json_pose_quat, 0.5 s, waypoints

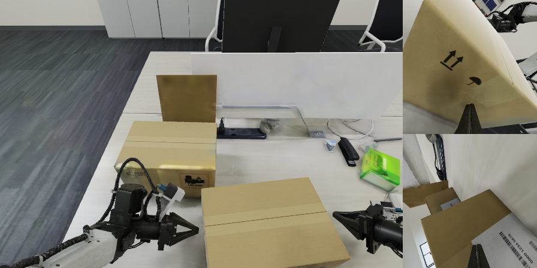R 270 -357 122, 62 58 -53, -52 -21 -83, 0. L 221 31 120, 5 -97 -23, -69 -20 69, 0. Camera 4 -4 693, 71 3 -71, 3 -100 -1
{"right": {"position": [0.270, -0.357, 0.122], "rotation": [0.462, -0.762, 0.429, -0.149], "gripper": 0.000}, "left": {"position": [0.221, 0.031, 0.120], "rotation": [0.566, 0.734, -0.278, 0.252], "gripper": 0.000}}

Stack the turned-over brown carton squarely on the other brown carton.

{"right": {"position": [0.264, -0.347, 0.125], "rotation": [0.493, -0.734, 0.452, -0.117]}, "left": {"position": [0.223, 0.030, 0.124], "rotation": [0.564, 0.730, -0.283, 0.263]}}
